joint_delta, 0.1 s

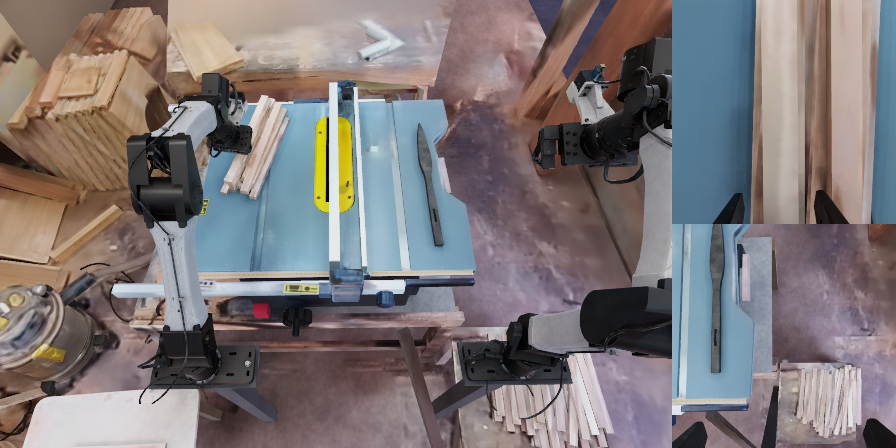R joints -13 76 97 -83 -5 -12, 278 -356 308, 48 -1 -88, 0 -100 1, 95. L joints 0 131 107 -42 5 10, 542 292 57, 41 -9 -91, -20 -98 0, 43. Camera -180 39 834, 53 1 -85, -1 -100 -1

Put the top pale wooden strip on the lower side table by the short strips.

L500500500501500500494
